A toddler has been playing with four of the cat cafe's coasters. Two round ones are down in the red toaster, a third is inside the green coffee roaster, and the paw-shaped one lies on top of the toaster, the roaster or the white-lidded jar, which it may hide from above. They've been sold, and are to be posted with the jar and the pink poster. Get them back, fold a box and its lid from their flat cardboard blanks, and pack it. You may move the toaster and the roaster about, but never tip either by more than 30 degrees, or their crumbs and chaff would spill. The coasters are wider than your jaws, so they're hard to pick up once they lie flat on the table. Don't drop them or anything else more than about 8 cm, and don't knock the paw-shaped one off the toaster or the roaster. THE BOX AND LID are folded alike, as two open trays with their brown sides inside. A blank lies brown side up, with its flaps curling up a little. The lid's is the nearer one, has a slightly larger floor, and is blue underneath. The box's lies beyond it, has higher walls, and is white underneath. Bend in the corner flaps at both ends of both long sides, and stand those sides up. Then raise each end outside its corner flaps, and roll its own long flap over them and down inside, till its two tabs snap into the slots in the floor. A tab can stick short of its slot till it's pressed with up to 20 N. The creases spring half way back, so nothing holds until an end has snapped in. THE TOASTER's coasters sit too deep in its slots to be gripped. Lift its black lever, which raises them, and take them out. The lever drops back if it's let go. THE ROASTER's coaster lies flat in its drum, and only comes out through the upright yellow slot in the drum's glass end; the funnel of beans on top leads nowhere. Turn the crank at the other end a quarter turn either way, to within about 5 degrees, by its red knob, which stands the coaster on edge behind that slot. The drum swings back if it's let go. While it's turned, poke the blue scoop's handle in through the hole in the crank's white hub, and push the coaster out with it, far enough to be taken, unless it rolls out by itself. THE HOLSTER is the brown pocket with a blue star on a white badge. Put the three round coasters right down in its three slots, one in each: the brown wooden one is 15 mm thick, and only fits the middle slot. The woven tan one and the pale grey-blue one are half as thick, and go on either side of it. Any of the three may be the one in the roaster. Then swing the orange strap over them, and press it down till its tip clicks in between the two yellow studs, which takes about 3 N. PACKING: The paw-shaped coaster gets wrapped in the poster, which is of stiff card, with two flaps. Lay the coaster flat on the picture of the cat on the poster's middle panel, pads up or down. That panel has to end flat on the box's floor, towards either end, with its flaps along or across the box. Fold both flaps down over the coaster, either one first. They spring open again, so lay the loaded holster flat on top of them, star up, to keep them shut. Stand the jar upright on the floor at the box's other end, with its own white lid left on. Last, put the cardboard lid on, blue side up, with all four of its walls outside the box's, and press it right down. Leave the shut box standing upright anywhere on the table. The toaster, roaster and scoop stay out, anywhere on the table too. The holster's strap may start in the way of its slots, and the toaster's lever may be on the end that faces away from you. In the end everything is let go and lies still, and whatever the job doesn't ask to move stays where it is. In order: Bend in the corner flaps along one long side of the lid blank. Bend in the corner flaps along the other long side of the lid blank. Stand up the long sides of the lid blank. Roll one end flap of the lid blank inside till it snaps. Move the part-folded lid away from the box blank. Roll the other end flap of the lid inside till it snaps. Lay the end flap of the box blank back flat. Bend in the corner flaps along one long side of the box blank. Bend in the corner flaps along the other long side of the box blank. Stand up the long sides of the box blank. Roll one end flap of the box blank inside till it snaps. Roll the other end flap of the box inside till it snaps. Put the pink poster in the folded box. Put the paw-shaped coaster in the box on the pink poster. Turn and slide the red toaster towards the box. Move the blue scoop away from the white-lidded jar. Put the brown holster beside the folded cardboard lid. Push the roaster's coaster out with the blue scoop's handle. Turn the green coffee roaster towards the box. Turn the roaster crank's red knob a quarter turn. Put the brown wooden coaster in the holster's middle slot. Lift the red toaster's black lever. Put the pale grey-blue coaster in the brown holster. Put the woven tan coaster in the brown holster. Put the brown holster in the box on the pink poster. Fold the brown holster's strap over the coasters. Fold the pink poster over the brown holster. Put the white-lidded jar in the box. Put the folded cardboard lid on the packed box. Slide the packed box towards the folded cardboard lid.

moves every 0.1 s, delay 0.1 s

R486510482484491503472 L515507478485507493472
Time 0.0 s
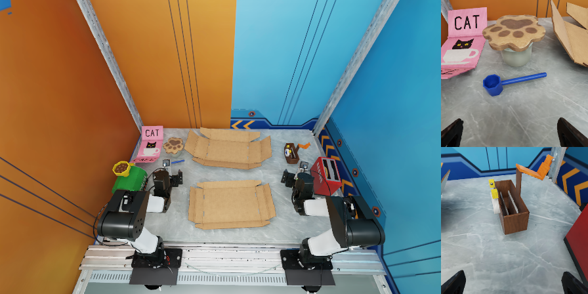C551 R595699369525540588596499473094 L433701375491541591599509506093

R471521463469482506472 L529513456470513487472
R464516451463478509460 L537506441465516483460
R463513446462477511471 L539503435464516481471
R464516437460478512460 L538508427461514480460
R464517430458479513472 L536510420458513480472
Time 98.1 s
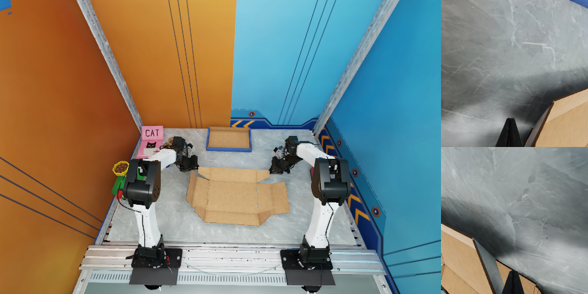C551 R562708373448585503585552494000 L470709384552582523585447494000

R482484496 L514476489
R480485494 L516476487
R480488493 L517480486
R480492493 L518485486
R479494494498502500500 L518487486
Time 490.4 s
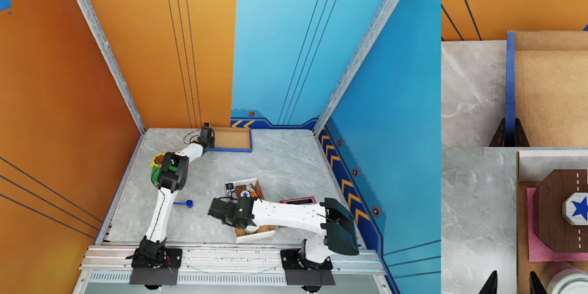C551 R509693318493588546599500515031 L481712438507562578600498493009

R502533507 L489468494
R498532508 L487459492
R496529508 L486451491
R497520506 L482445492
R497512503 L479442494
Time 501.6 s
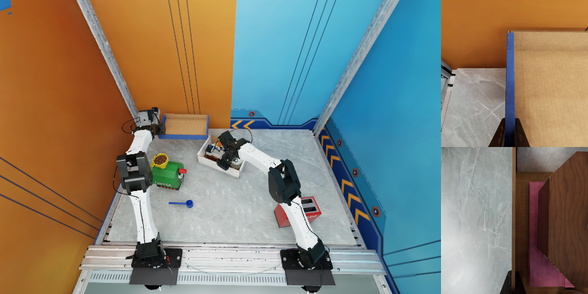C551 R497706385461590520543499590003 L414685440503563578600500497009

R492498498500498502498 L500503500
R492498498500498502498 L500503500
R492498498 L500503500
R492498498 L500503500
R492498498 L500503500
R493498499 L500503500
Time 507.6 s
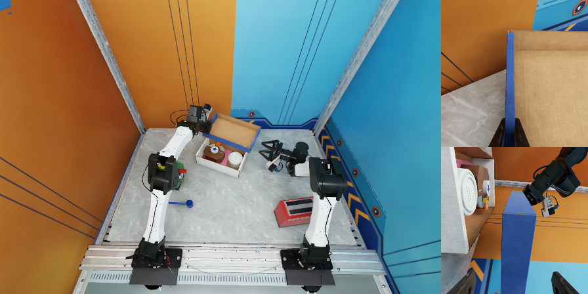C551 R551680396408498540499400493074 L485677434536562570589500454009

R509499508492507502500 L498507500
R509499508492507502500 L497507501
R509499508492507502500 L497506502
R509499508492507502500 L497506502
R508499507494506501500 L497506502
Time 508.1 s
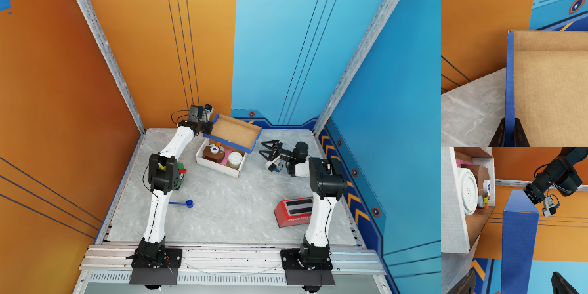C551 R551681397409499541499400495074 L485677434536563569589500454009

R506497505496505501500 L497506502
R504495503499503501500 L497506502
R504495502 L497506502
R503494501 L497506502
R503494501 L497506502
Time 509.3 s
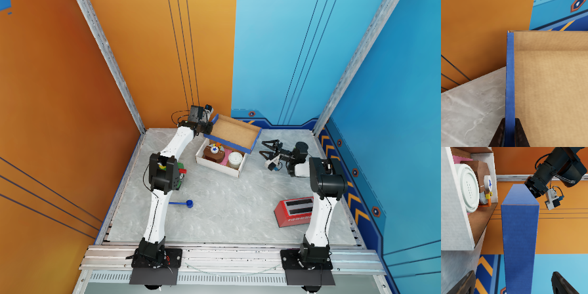C551 R552682398411500545501400502074 L485678434536563569589500454009

R503494500 L498502502
R502494501 L498502502
R502493501 L498502502
R502494500 L498502502
R502494500 L498502502
R502494500 L498501501
R502495500
R502495500
R501495500
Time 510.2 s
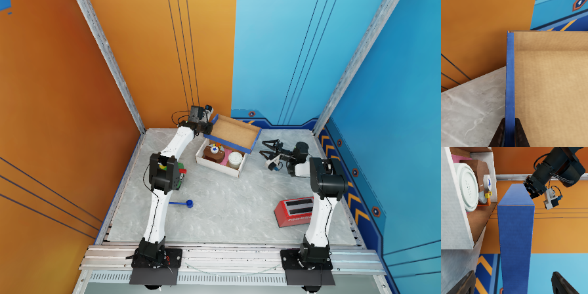C551 R552682398411500545501400501074 L485679434535564569589500455009

R501495500
R501495500
R501495500
R501495500
R501496500
R501498500
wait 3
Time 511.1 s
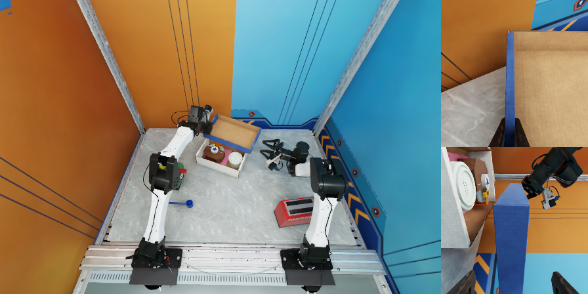C551 R552680398411499545500400499074 L485679434535564569589500455009

R492502504499500501500
R486503508498500502500
R486503508
R483504509
R483506510499500502500
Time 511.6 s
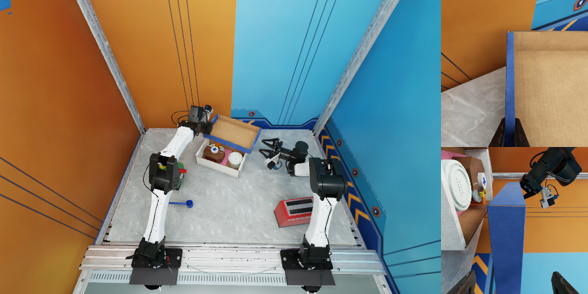C551 R551679399411498546502400500074 L485679434535564569589500455009

R484509511
R488511509
R489512509
R490511509
R488510509
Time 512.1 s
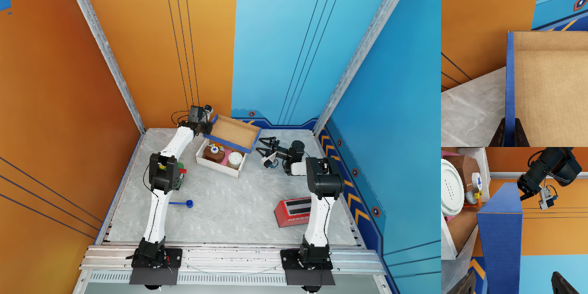C551 R547678401412497547503400499074 L485679434535564569589500455009

R486512508
R488513507497499500500
R491514507497499500500
R494514506497499500500
R495515506496499500500
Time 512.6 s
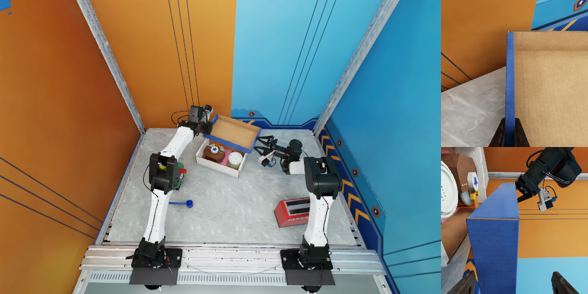C551 R545677402411496546503400497074 L485679434535564569589500455009

R495514505496499500500
R495514505496499500500
R495514505496499500500
R495514505497499500500
R495514505497499500500
R495514505497499500500
R495514505497499500500
R495514505497499500500
R495514504497499500500
R495512503497499499500
R496507501
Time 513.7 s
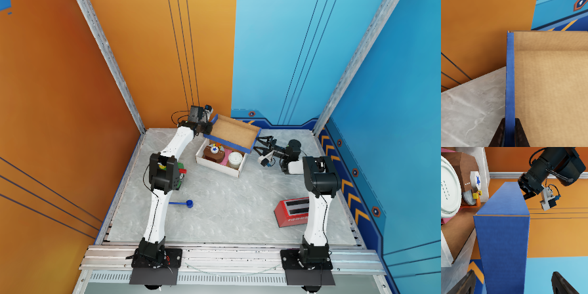C551 R544680403411497546504400499074 L485679434535564569589500455009

R497503501
R498502501
R498502501
R498501500
R499502500
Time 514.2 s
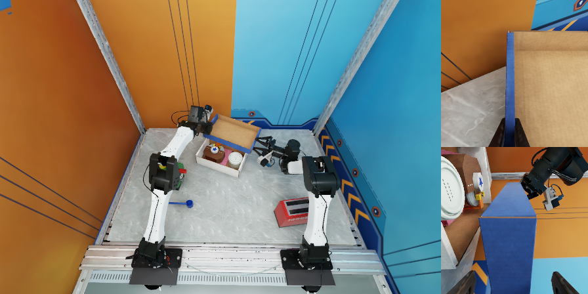C551 R544680403411497546503400501074 L485679434535564569589500455009

hold
hold
R499501500501500500460
R499501500500500500460
R499501500500500500460
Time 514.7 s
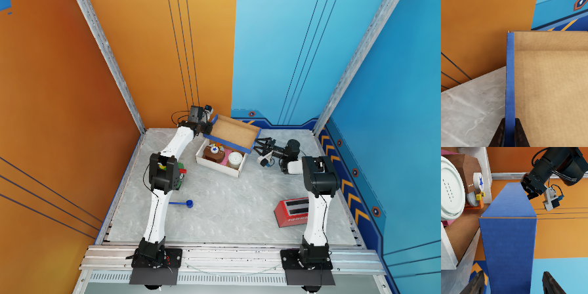C551 R544681403411498546503400501048 L485679434535564569589500455009

R499501500500500500461
R499501500501500500461
R499501500500500500461
hold
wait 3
L500500500501500500523
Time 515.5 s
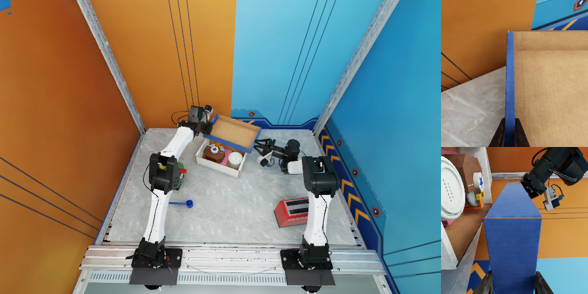C551 R544681403411498546503400501040 L485679434535564569589500455009

L500500500501500500523
L500499500500500500517
L500496499
R502498500 L500495499
R502498500 L500495499
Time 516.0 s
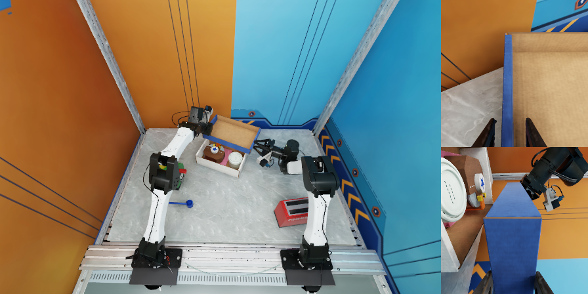C551 R543681403411498546503400502040 L485680434535563569589500455030

R502498500 L493480487501502499500
R502498500 L486465474502503499500
R502499500 L473463471502504499500
R502498500 L464463477502504499500
R502498500 L457475493502504500500
R502498500 L453494501500505501500
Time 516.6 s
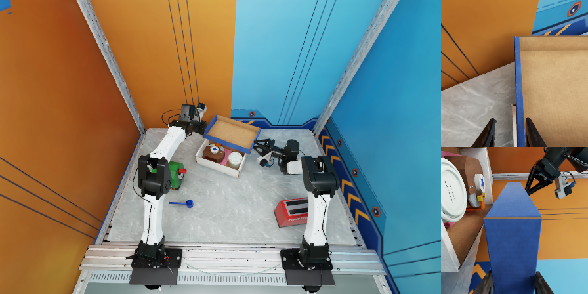C551 R543681403411498546503400502040 L476669428536561571589500455030

R502472501492500505490 L457515502497509501500
R501446502483500510490 L462523501497513501500
R500430500472499515490 L479534493501527498480
R499418498467499518490 L493547486504539496480
R497427496457498521490 L501558478507545493480
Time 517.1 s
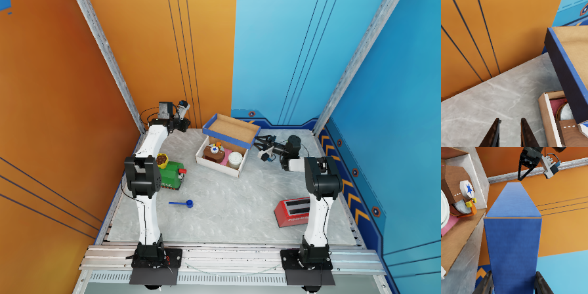C551 R543671404411498546512402518040 L456668429543558569585501447016

R494445494446497523490 L503561474510547490490
R492462494439497525490 L499557473511540488500
R490469493436496525490 L495548474511533488500
R490477492442497523490 L499531480508523491500
R491481491449497520490 L505517487506515493500
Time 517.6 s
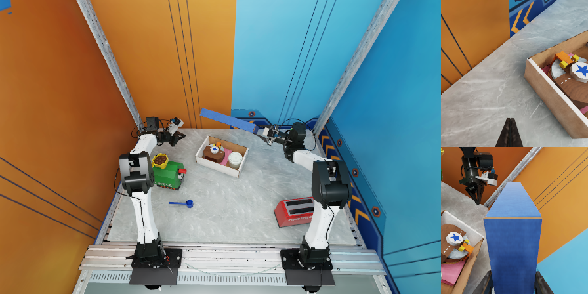C551 R541654404411499545535436569040 L449687422573547550557500418000

R491484490448498520490 L511510490503511495500
R489483490445498521490 L511510492500508495500
R488481490442498523490 L510511493498506496500
R487480489441499523490 L508512493497505496500
R487484489440500523490 L508513494497504497500
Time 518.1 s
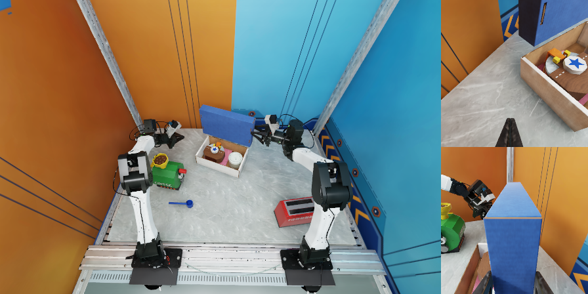C551 R537655402410505543543504590040 L448687421577542547551504414000

R487489489440500523490 L508513494497504497500
R488495490440501523490 L508513494497504497500
R489500490440501523490 L508514493496504497500
R490506491445502521490 L508514493496504497500
R491514492449502519490 L508514493496504497500
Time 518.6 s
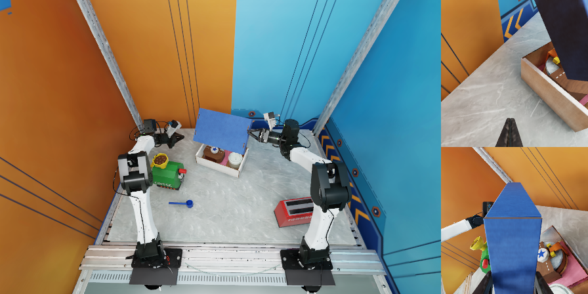C551 R533657400409509540533574559040 L448687421577542548550505414000

R492522492459501514490 L508514493496504497500
R494526494468500511490 L508514493496504497500
R495529496478500508490 L508514493496504497500
R496531497484500507490 L507514493496504497500
R496537496486500505490 L506514494496503497500
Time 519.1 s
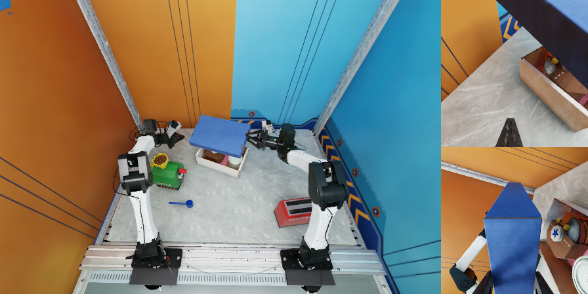C551 R531665399409511539520596518040 L449687421578541547549505413000

R496541497487501504490 L504512495496502498500
R497528497492500503490 L503508496497501498500
R497514497497499502490 L502505498
R497499496 L502505498
R497493496504499501490 L502504499
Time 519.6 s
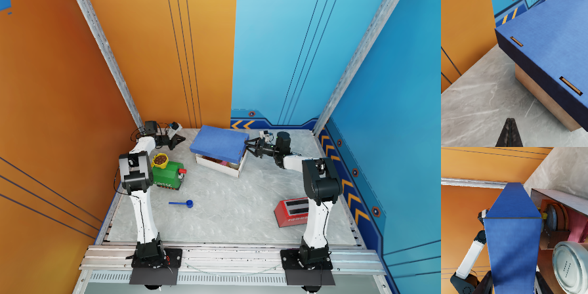C551 R531679399409515539516599502040 L449689420580541544548502412000

R498494496503499501490 L502504499
R498495496503498501490 L501504499
R497495495503498501490 L501504499
R497495495503498501490 L502504499
R497495495503498501490 L502504499
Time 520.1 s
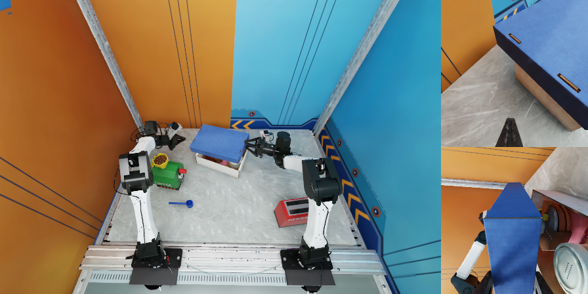C551 R531678399409514540516599502040 L449689420580541544548502412000

R497496495503498501490 L501504499
R497496495503498501490 L501504499
R498496495503498501490 L502504499
R497497495502498500490 L501504499
R497497495502498500490 L501504499
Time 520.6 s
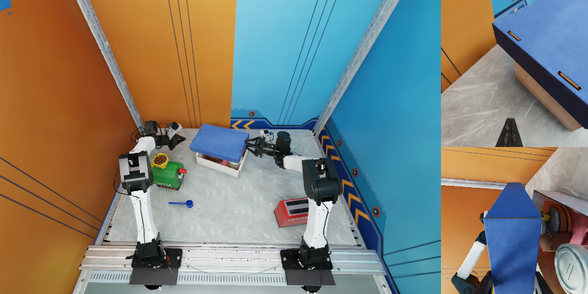C551 R531678400409513540516599503040 L449689420580541544548502412000

R497497495502498500490 L501504499
R498497495502498500490 L502504499
R498497495502498500490 L502504499
R497497495502498500490 L501504499
R497498495502498500490 L501504499
R497497495502498500490 L501504499
R497498495502498500490 L501504499
R497499492503497500490 L501504499
R497501490503497500490 L501504499
R497502488504496499490 L501502499
R497502487505495499490
R496503489506495499490
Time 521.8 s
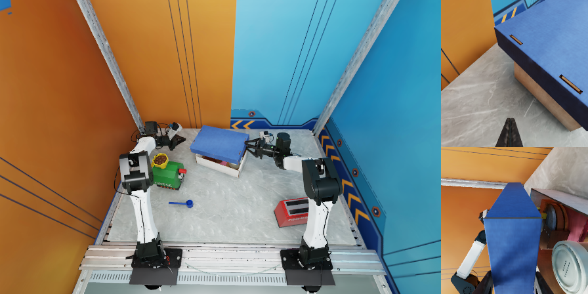C551 R531679399409514540516599501040 L450690419580541544547501412000

R496506490505495499490
R496509491505496499490
R496511492504496499490
R496512492504496499490
R496512493504496499490
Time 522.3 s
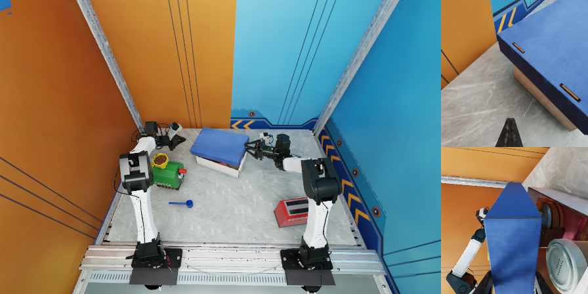C551 R531682398409515539518598503040 L450690419580541543547501412000

R496510493504496500490
R497513493503496499490
R497514493502497499490
R497513493501497499490
R497512493501497499490
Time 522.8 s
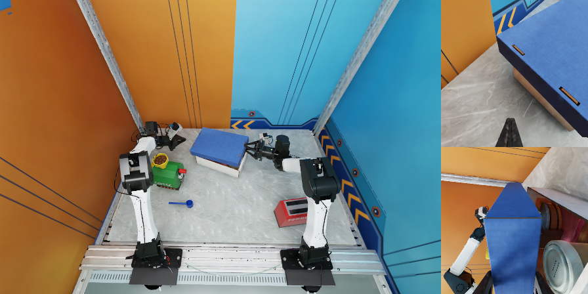C551 R531683398409514539517598506040 L450690419580541543547501412000

R497512493500497499490
R497512493
R498512493
R497512493
R497512493
R498512493
R498511493
R498512493
R497511492
R498511493
R498512492
R498512493
R497512492
R498511493
R498511493
R497512492
R498512493
R498506492
R497501492
R497496492
R497492492500497499490
R498487491
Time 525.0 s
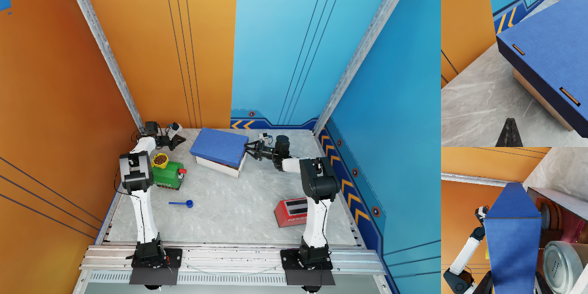C551 R530683398409513538517598506040 L450690419580541543547500412000

R497482491501497500490
R497487492
R497491493503498500490
R497494494504498500490
R497497494504497500490
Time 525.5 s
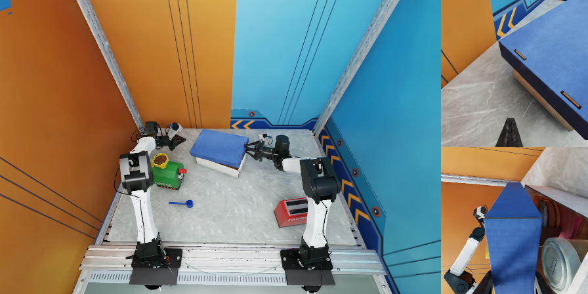C551 R531684398409515538518598503040 L450690419580541543547500412000

R497500494504497499490
R497503494504497499490
R497505494504498499490
R498508495503498499490
R497509495503498499490
R497507495503497499490
R497504495503497500490
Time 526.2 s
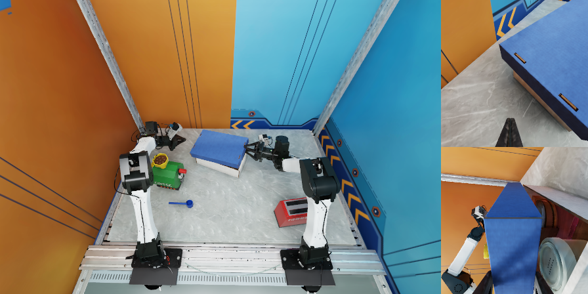C551 R531685397409516538518598503040 L450690419580541543547500412000

R497502495503497500490
R497502495503497500490
R497501495503497500490
R497501495503497500490
R497500495504497500490
R497500495504497500490
R497501495503497500490
R497501495503497500490
R497500495504497500490
R497500495504497500490
R497501495503497500490
R497501495503497500490
R497500495503497500490
R497500495504497500490
R497500495504497500490
R497500495503497500490
R497500495504497500490
R497500495504497500490
R497501495503497500490
R497500495503497500490
R497501495504497500490
R497500495504497500490
R497500495504497500490
R500500495504499500490
R503500495504501500490
R505500495503503500490
R507498497503504500490
R509493498504505501490
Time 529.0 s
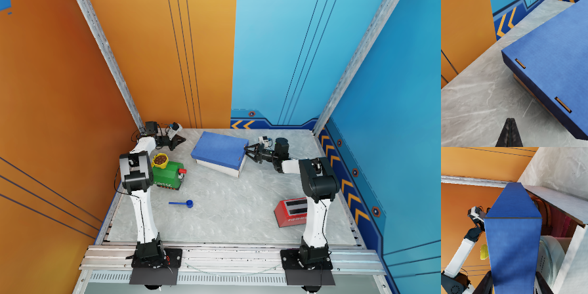C551 R531689397410517539519598502040 L450690419580541543547500412000

R509489499505505501490
R512486497506503501490
R515483497507502501490
R515483497506502501490
R512485499504502502490
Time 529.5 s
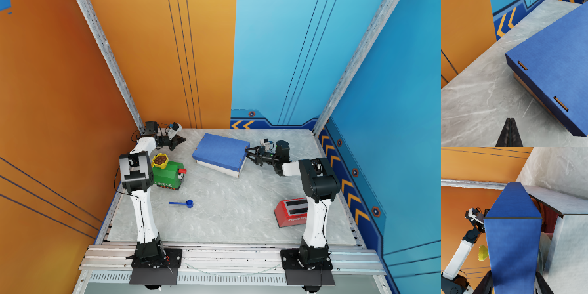C551 R533691395411517541519598499040 L450690419580541543547500412000

R509488501502501503490
R508490501500501504490
R508494502498501505490
R507494502499501504490
R507498502498501504490
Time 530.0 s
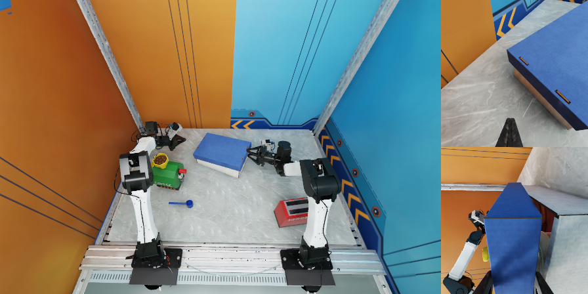C551 R534690395411516542516599496040 L450690419580541543547500412000

R506502502497500504490
R506502502498500504490
R506501502
R505498501
R505496501
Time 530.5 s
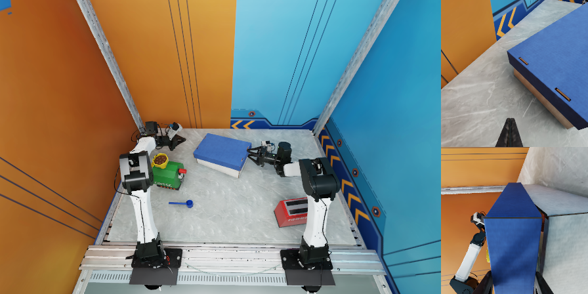C551 R535692395410515542512599491040 L450690419580541543547500412000

R505496501
R505497501
R505497501
R505496501
R505496501
R505497501
R505497501
R505497501
R505497501
R505497501
R504497501
R503497501
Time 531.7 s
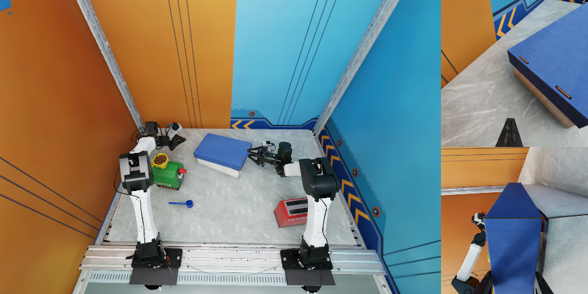C551 R535691396410514542511599491040 L450690419580541543547500412000

R501497500
R501498500
hold
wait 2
R501502499502501501490
R502504498
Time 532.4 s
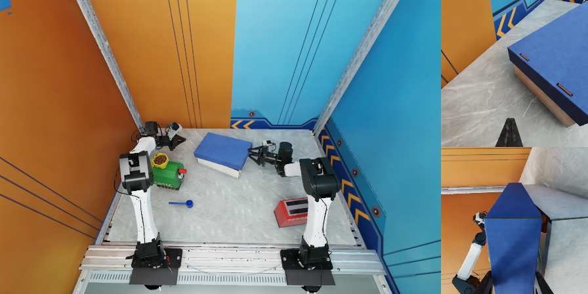C551 R536691396410513542511599492040 L450690419580541543547500412000

R503508498502501503490
R503510497502501503490
R503511497502501504490
R504510496502501504490
R504509497502501504490
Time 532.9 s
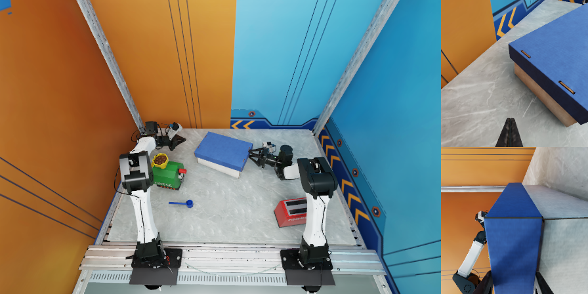C551 R537693395410508542507600496040 L450690419580541543547500412000

R504509497502501503490
R503506497
R502503497
R502502497
R502502497
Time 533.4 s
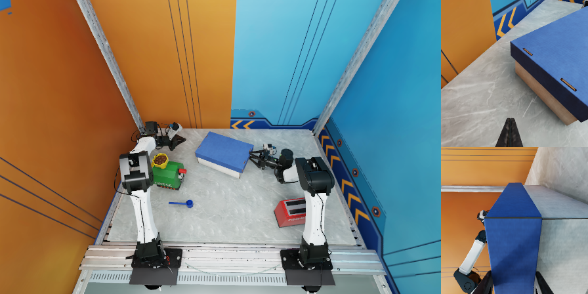C551 R538695394410504543504600499040 L450690419580541543547500412000

R502502497499500501514
R503502497499500500511
R505502496499500500517
R505504494498499500506
R504505492497499500510
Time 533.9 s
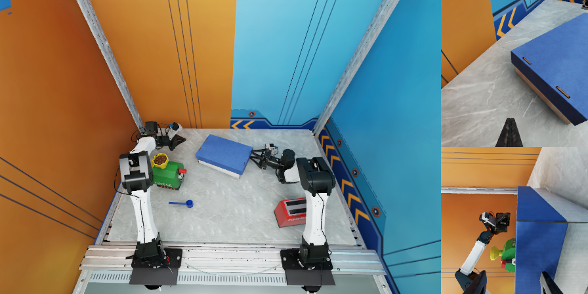C551 R540694395411503545504600500054 L450690419580541543547500412000

R504504490497498500507
R505494491497498500506
R506483493498498500500
R507468494
R508457495
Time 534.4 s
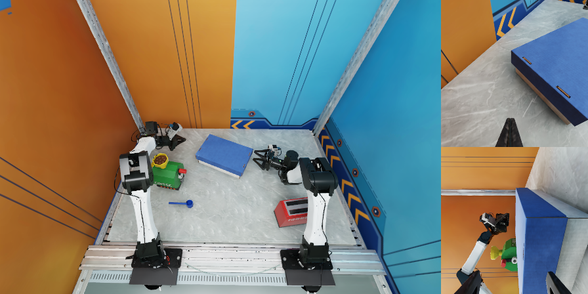C551 R544694394411503546503600499064 L450690419580541543547500412000

R507455495498497499500
R507461495497497499500
R503475496495497499500
R499483497496497499500
R496490496497497499500
